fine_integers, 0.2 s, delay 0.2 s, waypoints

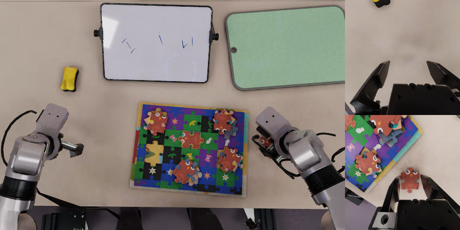R 281 -242 27, 20 19 -96, 65 -76 -1, 44. L 291 275 47, 26 -10 -96, -35 -94 0, 86. Camera 151 -1 859, 24 0 -97, -2 -100 -1
28094,-24197,2689,-28169,-10458,-3913,4413,29133,27500,4666,30107,-5415,4270,8639

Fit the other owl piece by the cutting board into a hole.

27906,-19845,4337,-25606,-15031,-3702,3791,29081,27509,4663,30112,-5399,4278,8640
